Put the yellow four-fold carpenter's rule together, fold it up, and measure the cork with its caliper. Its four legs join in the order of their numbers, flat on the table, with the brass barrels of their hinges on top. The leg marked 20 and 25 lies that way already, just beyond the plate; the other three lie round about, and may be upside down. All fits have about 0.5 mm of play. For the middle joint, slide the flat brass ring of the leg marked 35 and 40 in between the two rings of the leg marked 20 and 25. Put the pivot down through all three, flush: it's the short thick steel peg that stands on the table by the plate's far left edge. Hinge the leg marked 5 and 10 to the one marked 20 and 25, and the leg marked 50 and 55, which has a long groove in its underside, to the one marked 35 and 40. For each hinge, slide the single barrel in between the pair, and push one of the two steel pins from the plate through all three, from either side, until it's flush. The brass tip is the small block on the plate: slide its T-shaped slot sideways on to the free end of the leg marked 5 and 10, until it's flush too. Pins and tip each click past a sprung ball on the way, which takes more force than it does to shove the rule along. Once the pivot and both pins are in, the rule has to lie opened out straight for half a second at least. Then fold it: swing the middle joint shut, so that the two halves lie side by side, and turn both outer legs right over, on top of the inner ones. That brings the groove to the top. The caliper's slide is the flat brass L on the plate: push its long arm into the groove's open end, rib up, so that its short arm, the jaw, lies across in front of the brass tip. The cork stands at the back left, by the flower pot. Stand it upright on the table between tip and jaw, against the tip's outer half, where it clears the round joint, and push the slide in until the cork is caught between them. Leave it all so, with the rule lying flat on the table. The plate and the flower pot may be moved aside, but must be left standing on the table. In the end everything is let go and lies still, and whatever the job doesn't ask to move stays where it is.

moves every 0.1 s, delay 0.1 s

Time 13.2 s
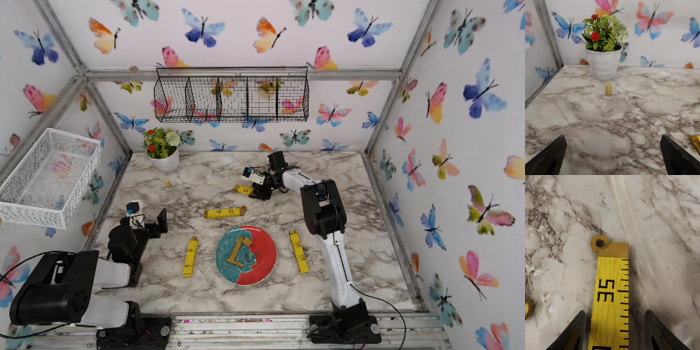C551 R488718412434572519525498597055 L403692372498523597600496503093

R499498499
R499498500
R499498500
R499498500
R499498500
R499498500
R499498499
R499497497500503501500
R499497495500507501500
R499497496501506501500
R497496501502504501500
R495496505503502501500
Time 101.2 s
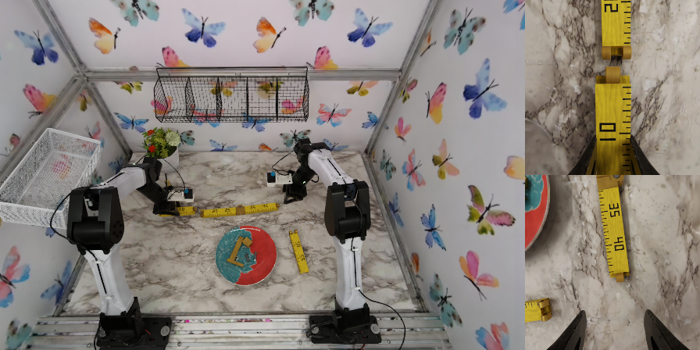C551 R521700392460592494499506600054 L420713383533594503509500400030

L502503499498500498500
hold
hold
L500498501
L500498500
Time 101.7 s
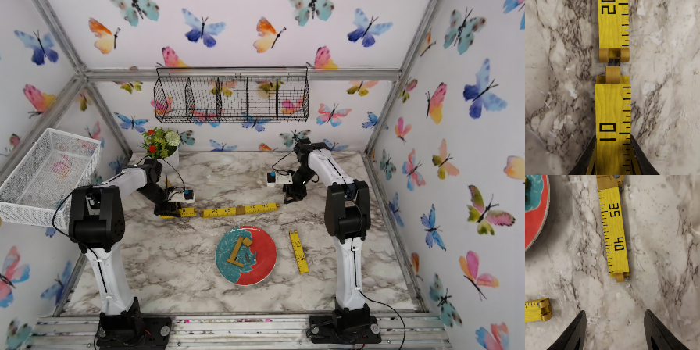C551 R521700392460592494499506600054 L421714383535594502509499400030

hold
hold
hold
hold
hold
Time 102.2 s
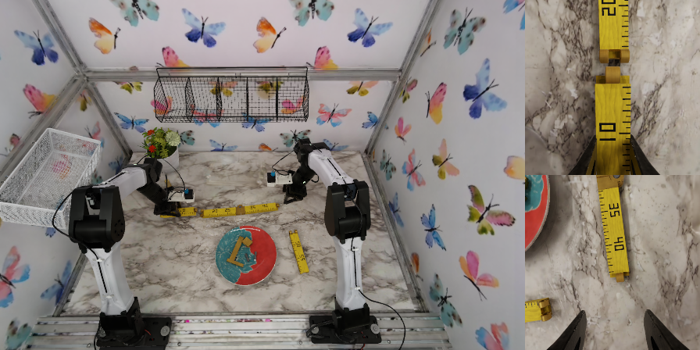C551 R521700392460592494499506600054 L421713383535594502509499400030

hold
L500504500
L500508499
L501510499
L501513498
L501515497500499500500
L502516496
L502514497
L502511499
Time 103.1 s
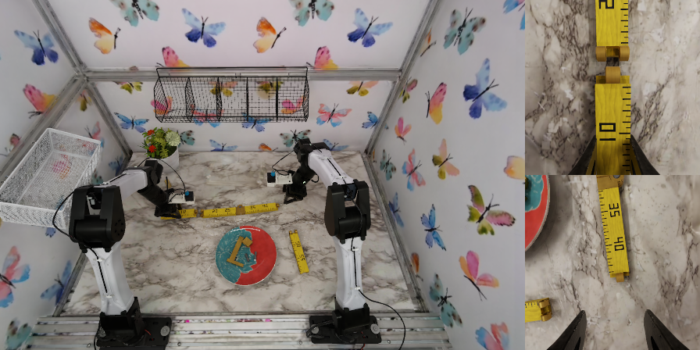C551 R521700392460592494499506600054 L421716382535594502509499400030

L502508499
L502507499
L502507498
L502507497
L501506497
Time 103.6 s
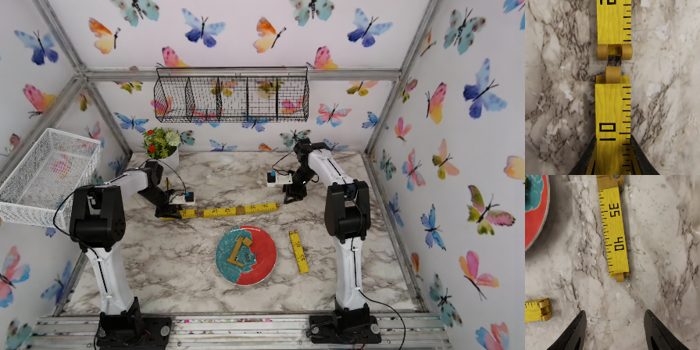C551 R521700392460592494499506600054 L421718382535593503509499400030

L501503499
hold
hold
hold
hold
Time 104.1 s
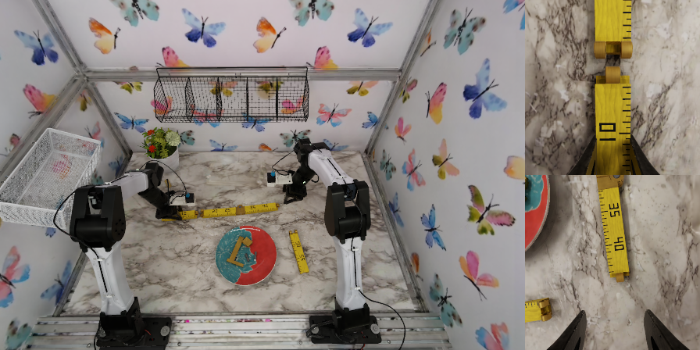C551 R521700392460592494499506600054 L421718382535593503510499401030

hold
L502500500
L505500500
L505500500
L505500500
L503500500
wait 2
